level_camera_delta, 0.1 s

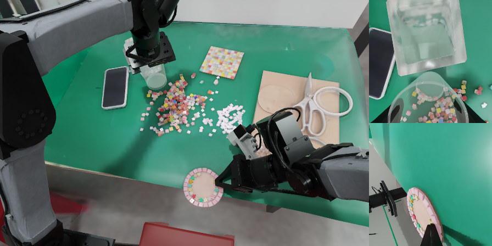R 30 544 142, -77 64 1, 64 77 3, 0. L -138 468 450, -16 92 36, 93 2 36, 69. Camera 566, -9 87 48, 100 10 0

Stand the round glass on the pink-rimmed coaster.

R505507496496501496501 L501487502503499499489
